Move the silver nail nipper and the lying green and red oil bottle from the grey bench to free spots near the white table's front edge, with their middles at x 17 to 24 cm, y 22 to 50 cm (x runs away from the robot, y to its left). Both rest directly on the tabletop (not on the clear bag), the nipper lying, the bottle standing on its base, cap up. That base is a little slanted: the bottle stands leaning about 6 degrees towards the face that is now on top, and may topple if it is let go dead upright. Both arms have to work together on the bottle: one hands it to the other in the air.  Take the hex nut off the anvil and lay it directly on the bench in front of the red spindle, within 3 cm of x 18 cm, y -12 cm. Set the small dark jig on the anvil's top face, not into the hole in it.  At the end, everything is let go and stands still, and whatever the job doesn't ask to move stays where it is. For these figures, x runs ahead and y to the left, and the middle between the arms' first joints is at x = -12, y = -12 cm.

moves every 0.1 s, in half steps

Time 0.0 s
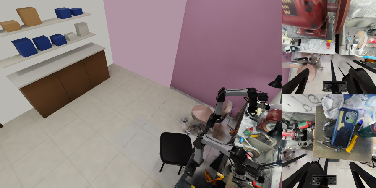C543 R668757315536589472442498419092 L776757456540587471441500419092

R513506513503508498500 L480510490504506495500
R528512526504516495500 L459520479505512491500
R542520538508526494500 L438528469507518487491
R546516540510532490500 L432518464505520481491
R544510534509540488500 L438514465506518478494
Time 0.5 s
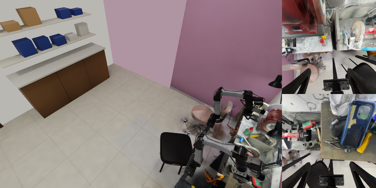C543 R675762322535591476437504422092 L765764450537588471430506429084

R542510531509544488488 L442516464506516478493
R544514531509546488488 L446520466506514478493
R546518530510546490494 L447522467506512478500
R548522529510546490500 L446522469505510476493
R550524529510548490500 L447520467505510476493
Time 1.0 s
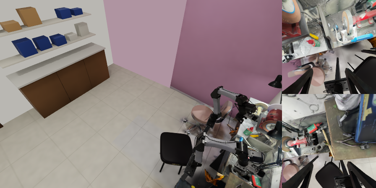C543 R685765332535591476424513436081 L749771442540587471418519445073

R550524529510548490500 L447520467503508478500
R551524527511546489500 L452522467503508478489
R549524521511546491500 L454524467503508480490
R545524516511542491500 L461524469502508483494
R536518510507534492500 L475518474503502488500
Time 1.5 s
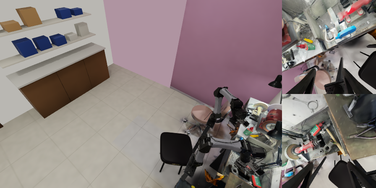C543 R695771339533592478413520456081 L737777434543585470413530460061

R532512506505530491500 L483516475504502489500
R528510504505526494500 L487514477504502492500
R527514502505524496500 L486516478504504492500
R524512502503520498500 L488514481504504495500
R521504501501516494500 L491512485504504495500
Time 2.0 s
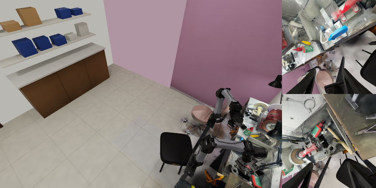C543 R700775341531593479408524468081 L733781430544585472412534466061

R518500501501514494500 L493510488502502496500
R517500499499512496500 L491510489502504496500
R517502499500512497500 L491510489504504495500
R518502501500512497500 L491512489504504495500
R516498501498510497500 L495508491504502495500
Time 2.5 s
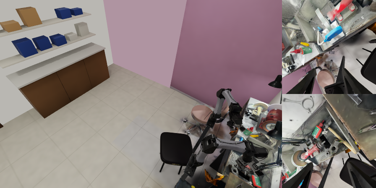C543 R702777342531593480407525474081 L730783428543586472411535470061

R512492499498506497500 L499504496
R508490497496504495500
R506488495495504496500
R506490495495504496500
R505490496496504498500
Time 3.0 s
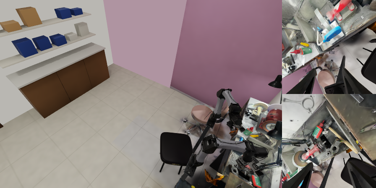C543 R703777342532593479407526475081 L730783427544586473411536471061

R505490496
R503492498
hold
hold
hold
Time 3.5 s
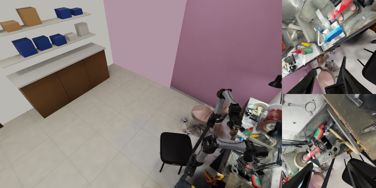C543 R704776342532592477407527476081 L730783427545585473412537470061

hold
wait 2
R521520504509510498495 L487520483510510503492
R545538506518520497495 L473536465518520504492
R549540508519522495500 L471538462518522504495
R562544508524524492500 L469536453517526509494
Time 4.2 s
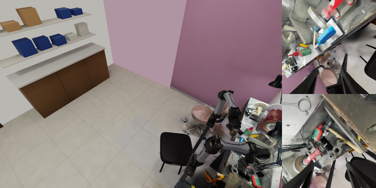C543 R708782341528594478404525486076 L728789424544587479411540478052

R569542508530526487500 L469532450519530515494
R565534508529522485500 L473526452517528515500
R568542506532524486493 L471524446518528517495
R571544504533528484493 L472522444517530519495
R566536500529526485500 L475518448516526518500
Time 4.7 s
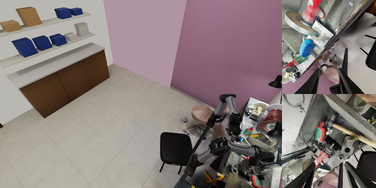C543 R719791342529595487404529504070 L724798415537592487407537498044

R568542500532526486491 L476526453519526518494
R572544502535528486491 L475528454522528519494
R564536501532526486500 L478522459519526518500
R567542502533526487500 L477526457522526519495
R570546502535528486500 L476526455523528520495
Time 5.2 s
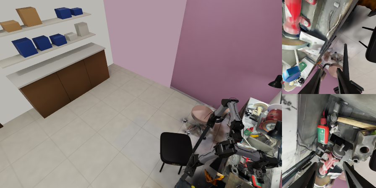C543 R731800341531595495408531524061 L720805406530595494406531516035

R566538500532526486500 L480522460522524519500
R564548498531526488500 L480528467527526519492
R564550498533528490500 L481530472530526520492
R560544496530524490500 L485526477529524518495
R552548493528524494500 L504536482530528522500
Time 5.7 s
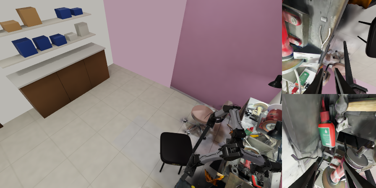C543 R742811340533594502414529543061 L717813396524597502408522533026

R544546489525522496500 L523540485531530527500
R537534489519518495500 L526532488525526526500
R523532490517514499500 L531528494520524525500
R511526491516512501500 L526520500515522526500
R508524491514510502500 L523516497512520526500
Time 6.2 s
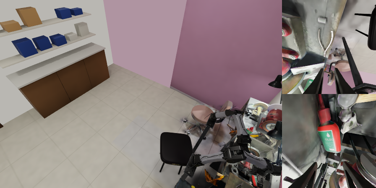C543 R747817338534594504419527553061 L725821392516598510411510545026

R501524492512508503500 L524516492508516524500
R499524496512506503500 L515512493507514522500
R500520500512504503500 L508508494506512521500
R501518502511504501500 L505506491503510520500
R502518503511502501500 L507506492502508519500
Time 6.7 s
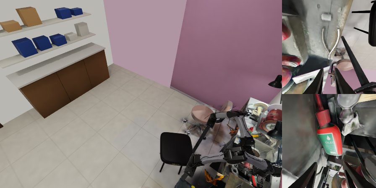C543 R748819337533594504421525556061 L729824391511599513413504550026

R502520506511502501500 L508506494503508518500
R505520506511500501500 L507506492502506516500
R505520506511500501500 L505506491501506517500
R503516508510500500500 L502502493502506516500
R499512508511500501500 L498500494501504514500
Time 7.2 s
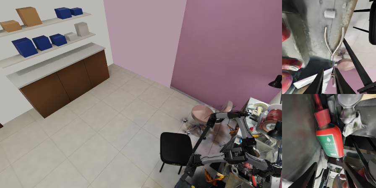C543 R749821337532595504421524557061 L732826391509599513415501552026

R499510508510498500500 L495498494501504514500
R499512506510498500500 L493498498501502514500
R499512506510498500500 L493498498501502514500
R498512507508498501500 L493498498500502513500
R498510504506500501500 L494498499501502512500
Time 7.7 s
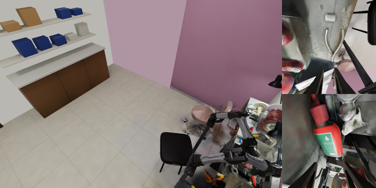C543 R749821338532594507421523557061 L731826390506599512415499553026

R497506500 L495498504503500508500
R498502497 L496498505
R498504497 L497498510
R497504500 L497498512
L500500510
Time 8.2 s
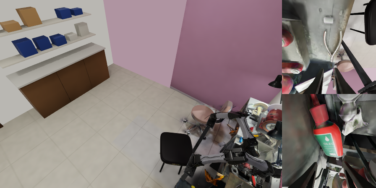C543 R749821338533594508421522557061 L731826390503599513415496553026

R498504501 L499500506
R496502501
R498502501
hold
hold
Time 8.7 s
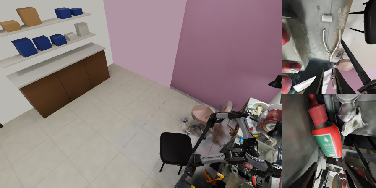C543 R749822338532594508421522557061 L731826390503599514415495553026

hold
R496512505498496507500 L491520502502500499500
R495524509496494511500 L484540505504502499500
R492528509497494512500 L482548506
R493522508496494511500 L484552505
R495510506495496509500 L487544500
R495504504493496508500 L494538495494502499500
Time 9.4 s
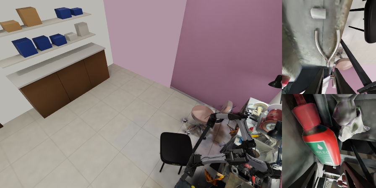C543 R748828339528596509420518557061 L730832392502598518416492553026

R503502500494498505500 L501534494493500498500
R508502497491498502500 L502532496
R509502495490498500500 L502532496
R510502493488500501500 L502532496
R510506493488500501500 L500534497
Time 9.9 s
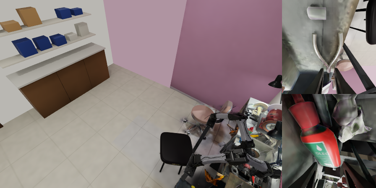C543 R748829339527596508420518557061 L730835392503599517416493553026

R511508494488500501500 L499534498
R504506492490500503500 L500520493
R495506491494500505500 L499510488493502498500
R495504491494500505500 L499510488493500498500
R497504492495500504500 L500510490493500498500
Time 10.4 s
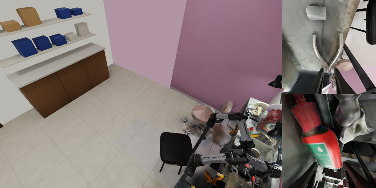C543 R749829339527596506420519557061 L730835392503599517416493553026

R497504492495500504500 L501510489493500498475
R497504492495500504500 L501510489493500498475
R498504494495500504500 L500510490493500498491
R498504494495500504500 L498510491494500499492
R498504494495500504500 L501510492494500499492
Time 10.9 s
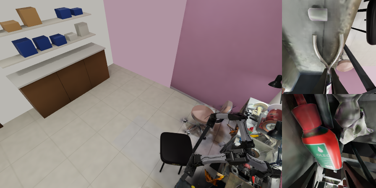C543 R749829338526596505420519556061 L730835392503599516416494553010

R498502494 L501494489493500498492
R499502496 L501480489492500499492
L501474489492500499492
L497468482490500497492
L491464482489500499492
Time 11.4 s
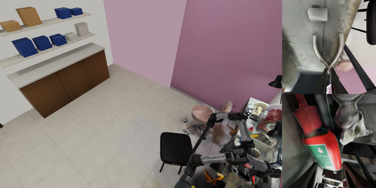C543 R748830338525597504419519556061 L730835392503599516416494553010

L488458481489500499492
L485454481490500500492
L483450478490500500492
L487456483492500499492
L493462490497500500492
L496468498
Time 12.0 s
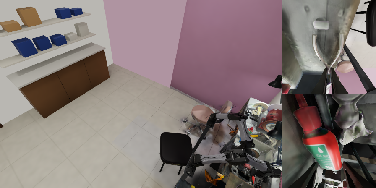C543 R748830338525597504419518556061 L729834390503599514416495554010

L496468498
L495470504
L495472504
L495472504
L495474504
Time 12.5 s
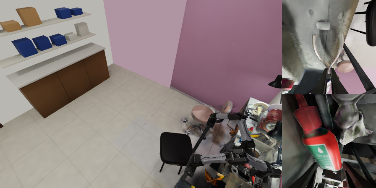C543 R748830338525597504419518556061 L729832389503599514416495554010

L495480504
L495484504
L496486498
L499488496
L501488494
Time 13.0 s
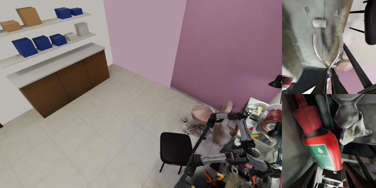C543 R748830338525597504419518556061 L728831390503599515416494554010

L501490494
L500494497
hold
hold
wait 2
R499514498496500501500 L476492508500500497492
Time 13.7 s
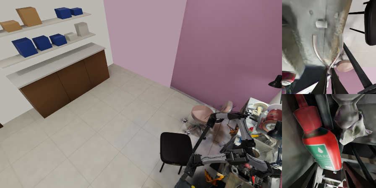C543 R748830338525597504419518556061 L728830390503599514416495554010

R498526497 L452484517501498494492
R498528497 L430476524500498493492
R496532498495500504500 L419476532501498492492
R495532496494500502500 L427482536504494492492
R496534495494500502500 L443486554505492491492
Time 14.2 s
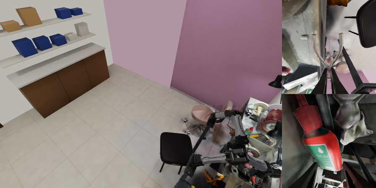C543 R749830338525597503419519556060 L712823391506599509417500555010

R496536495494500502500 L458488573504490489492
R494536495495502504500 L471488578504492489492
R494536495494502505500 L503494576501494489492
R492538493494502505500 L533504576500494490492
R494540492492502503500 L555516581503496490492
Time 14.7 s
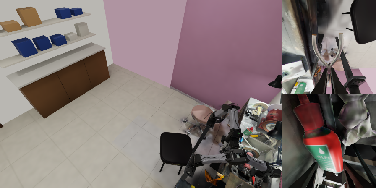C543 R749831338526597502419521555060 L707818408507599512415500553010

R492540493495502504500 L562518571498498491492
R491542492495502504500 L568518562494500492492
R488540491495502504500 L568518559494504492492
R485538491495502506500 L550518535494506492492
R485536491498502507500 L550518535494508492492
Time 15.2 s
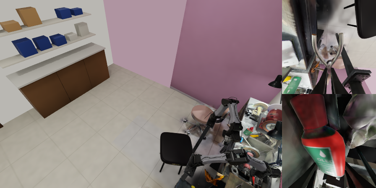C543 R751832338528596501419522555060 L716818422508599511414502550010

R484536492498502507500 L553522543495508494492
R484538495499502506500 L566522563497508492492
R484538495499502506500 L552516541497508492492
R487528493499502506500 L550516539497510492492
R490520493498502504500 L553520545500510493492
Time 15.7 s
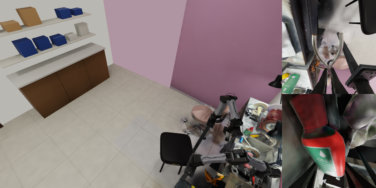C543 R751832338528596501419522555060 L724819432509599508414503551010

R492512493 L564522567500508493492
R492512493 L549518548501508492492
R492512493 L548516546500510493492
R492512493 L553520553502510493492
R492512493 L562522571502508493492
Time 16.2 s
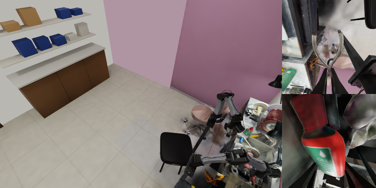C543 R751832338528596501419522555060 L732819444509599507413505550010

R492512493 L547518552502510493492
R491514492500498503500 L545518549502514493492
R491518492501494504500 L550518555504514495492
R491520489501490504500 L560520572504510495492
R493518490501490504500 L545518551504512495492
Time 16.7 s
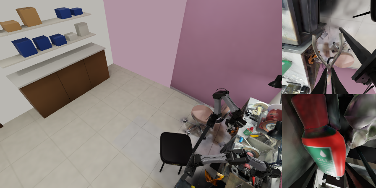C543 R751832338528596502418523553060 L741819456510599505413507548010

R493518490502488503500 L548520546504516495492
R494518492502486503500 L555522549504518495492
R495518491502484503500 L570522562504514495492
R495516494501488502500 L579522553504518495492
R498512494501490502500 L584524541502524496492
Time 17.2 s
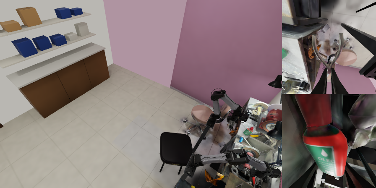C543 R751832338528596502417523550060 L752820468513599506413508549010

R498510497500492500500 L590526532500526497492
R496510495501492502500 L598526513499526496492
R496512495500492503500 L609520497497526492492
R495512496500492503500 L617516485495524491492
R496512495501492502500 L590512486495518491492
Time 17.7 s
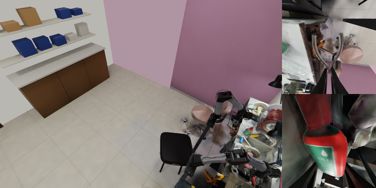C543 R751832338528596502417523550060 L767823472512599506417507556010

R496510495501492502500 L589516487495516491492
R495512496500492503500 L590518489495516494492
R495512496500492503500 L605522490496514495492
R496512495501492502500 L584520491496512495492
R496512495501492502500 L583520489495514494492
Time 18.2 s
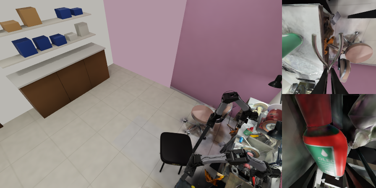C543 R751832338528596502417523550060 L781824470515599503421510561010

R495512496500492503500 L582524492496514495492
R495512496500492503500 L578526493498512497492
R495512496500492503500 L572534492496510495492
R495512496500492503500 L561538491496510495492
R495512496500492503500 L552538493496508495492
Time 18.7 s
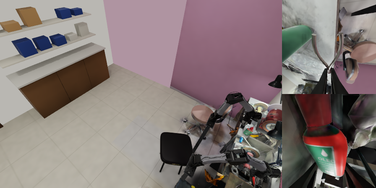C543 R751832338528596502417523550060 L792826468516599501424511564010

R495512496500492503500 L534542494498506497492
R495512496501492502500 L519540495499504498492
R495512496501492502500 L510544497500502500492
R495512496500492503500 L502548499502502503492
R495512496500492503500 L496552501502500506492
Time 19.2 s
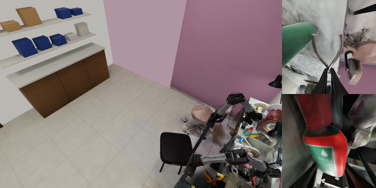C543 R751832338528596502417523550060 L794828467518598500425513565010

R495512496500492503500 L492552503503500508492
R495512496500492503487 L497548502504500505492
R495512496500492503487 L505544504501500502492
R496512495501494502489 L505542504
R495512494501496502490 L502542503
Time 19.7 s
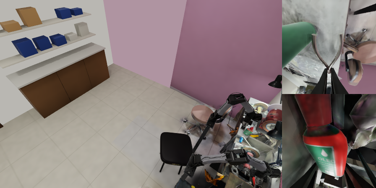C543 R750832339527596503415523548057 L795829467518598500425514565010

R496510495501496502490 L499542506
R496512495501496502490 L496542505
R496512495 L495540506
R496512495 L495540506
R495512494 L495534506
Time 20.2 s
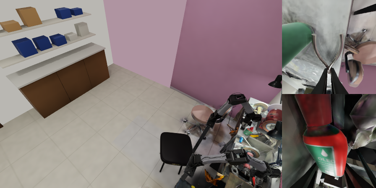C543 R750832339527596503415523548057 L795833467517599501425512565010

R496512495 L500518503
R496510495 L504504502
R496512495 L503500500
R495512494
R499488496502500499490 L507490500500502497515
R500466497505504496490 L512480499499502496515
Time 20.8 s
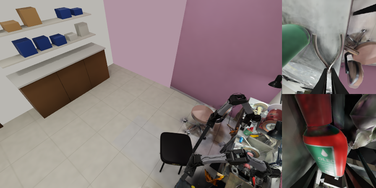C543 R750832339527596503415523548057 L795834467517599500425513565017

R488468494508508497490 L510478500499500496512
R480468490510510500490 L504478502
R483458491511510494490 L503468508
R484446489511510489490 L500458513
R472426494511508489490 L493444513500498500500
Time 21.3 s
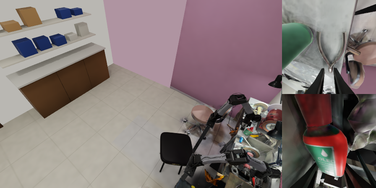C543 R750832337528596503416523549057 L795834467517599500425513565023

R464406502511504489490 L483430511497494500500
R463380514507500490490 L467434503495492504500
R463356524503496488490 L449448496493490510500
R467338536498492484490 L433464491492488516500
R477358533499492483490 L442476494494490515500
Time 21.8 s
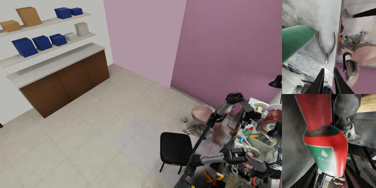C543 R744822336530595505418524552057 L791827468516599498422513561023

R485386529498492484490 L451482495495492514500
R478392537496488485490 L447480493494490515500
R468382547493484485490 L434476490492486516500
R461356555489480483490 L422470487489484519500
R474362548490482480490 L436474489491486515500
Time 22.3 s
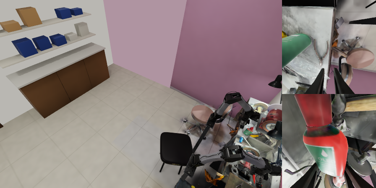C543 R741812339533594504416527547057 L784825467511599496418511556023

R471376560483478478490 L429474489489484519500
R459400574480472480490 L419474487487482520500
R459414574479472483490 L417472488489482521500
R470404579476468475490 L414466483487480523500
R474396575472468471490 L411466480487478525500
